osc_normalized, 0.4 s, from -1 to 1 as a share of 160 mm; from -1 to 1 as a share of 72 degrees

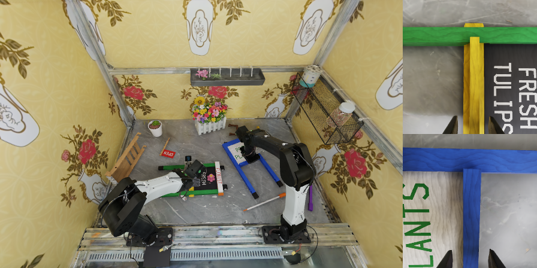R 371 -208 59, 12 -22 -97, -92 -39 -2, 35. L 259 130 61, 50 1 -86, 4 -100 1, 31. Camera -140 64 889, 65 0 -76, -1 -100 -1

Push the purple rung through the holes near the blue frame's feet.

[0.005, 0.002, 0.012, 0.000, 0.000, 0.000, 0.25, -0.002, -0.003, 0.013, 0.000, 0.000, 0.000, 0.33]
